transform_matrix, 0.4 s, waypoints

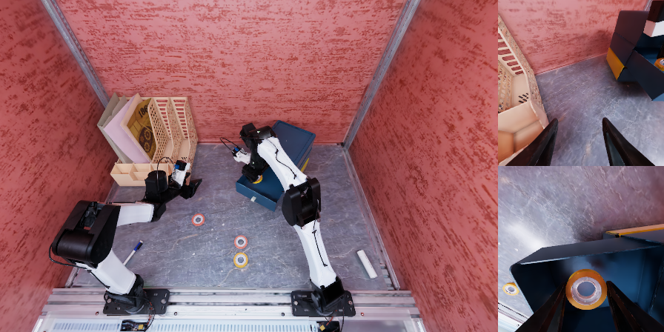R 428 -86 146, 11 6 -99, 79 -61 5, 52. L 429 169 127, 79 -50 -36, -53 -85 1, 59. Camera -124 -67 881, 64 1 -77, 1 -100 0
right matrix: 0.604 0.790 0.111 0.428 0.789 -0.612 0.063 -0.086 0.117 0.049 -0.992 0.146; gripper: 0.052
left matrix: 0.313 -0.534 0.786 0.429 -0.186 -0.846 -0.500 0.169 0.931 0.010 -0.364 0.127; gripper: 0.059

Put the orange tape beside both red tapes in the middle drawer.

right matrix: 0.595 0.802 0.058 0.428 0.802 -0.597 0.034 -0.081 0.062 0.026 -0.998 0.117; gripper: 0.040
left matrix: 0.314 -0.533 0.786 0.429 -0.186 -0.846 -0.500 0.169 0.931 0.011 -0.364 0.128; gripper: 0.060
